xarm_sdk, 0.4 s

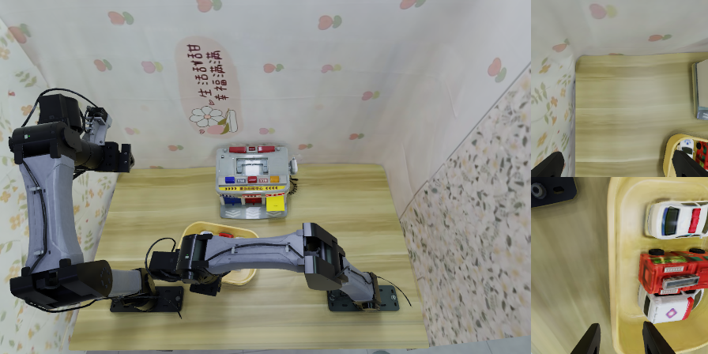R 44 110 102, 17 -1 -98, 97 -18 17, 36. L 273 358 303, 48 2 -88, 1 -100 -1, 92. Camera -163 -25 898, 55 -1 -84, -1 -100 0
right.set_servo_cartesian([44.1, 109.5, 101.5, 170.1, -1.4, 79.9])
right.set_gripper_position(335)
left.set_servo_cartesian([273.3, 358.4, 303.5, -179.3, -28.4, 0.5])
left.set_gripper_position(850)

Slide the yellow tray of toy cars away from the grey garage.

right.set_servo_cartesian([40.1, 105.4, 91.6, 170.7, 0.5, 79.4])
